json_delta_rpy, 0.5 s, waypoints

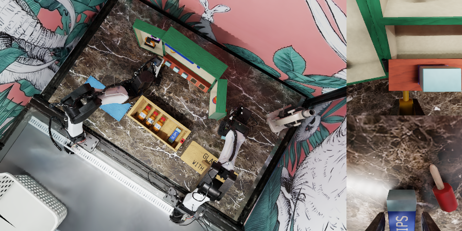R 403 -295 19, 5 1 -100, 24 -97 0, 39. L 494 136 66, 88 -7 -46, -7 -100 0, 14. Camera 203 -116 1229, 10 7 -99, 53 -85 0

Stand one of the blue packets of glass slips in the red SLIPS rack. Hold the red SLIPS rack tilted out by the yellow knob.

{"right": {"position": {"x": -1.3, "y": -1.3, "z": 0.4}, "rotation": {"roll": 3.1, "pitch": -11.0, "yaw": 0.1}, "grip": 0.44}, "left": {"position": {"x": -3.0, "y": -0.3, "z": -3.9}, "rotation": {"roll": 0.3, "pitch": 0.8, "yaw": 0.0}, "grip": 0.00}}
